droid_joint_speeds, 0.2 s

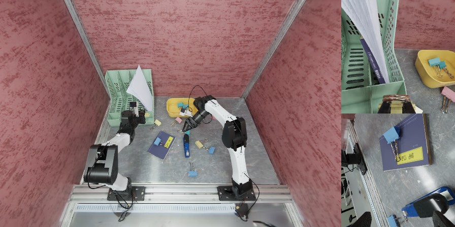R joints 21 131 118 -87 -48 -29, 337 -36 128, -39 64 -67, 55 -42 -72, 73. L joints -2 88 42 28 15 -10, 447 245 170, 91 -28 -31, -22 -95 23, 15. Camera -118 71 886, 61 -1 -79, 0 -100 1

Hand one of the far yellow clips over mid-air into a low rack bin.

[0.02, -0.12, -0.10, 0.01, 0.28, 0.69, 0.21, 0.01, 0.10, 0.27, -0.36, -0.38, 0.16, 1.00]
